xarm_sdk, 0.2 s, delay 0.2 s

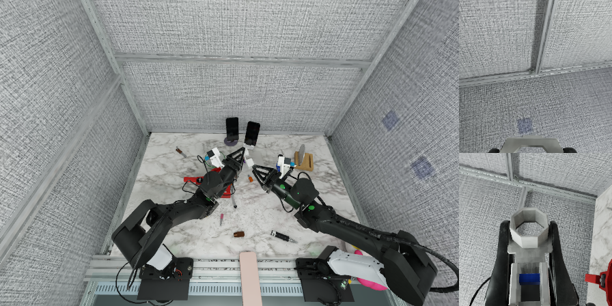R 289 -32 281, 65 75 5, 20 -11 -97, 44. L 354 18 301, 80 -55 23, -21 9 97, 41. Camera -100 82 882, 62 -2 -79, 0 -100 2
right.set_servo_cartesian([289.1, -31.6, 280.9, -87.3, -12.8, -41.5])
right.set_gripper_position(376)
left.set_servo_cartesian([354.4, 17.9, 301.4, 77.0, -2.9, 56.1])
left.set_gripper_position(350)

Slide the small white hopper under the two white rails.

right.set_servo_cartesian([298.8, -22.1, 293.6, -85.4, -13.3, -42.1])
right.set_gripper_position(378)
left.set_servo_cartesian([354.9, 18.0, 301.4, 76.9, -3.1, 55.3])
left.set_gripper_position(0)
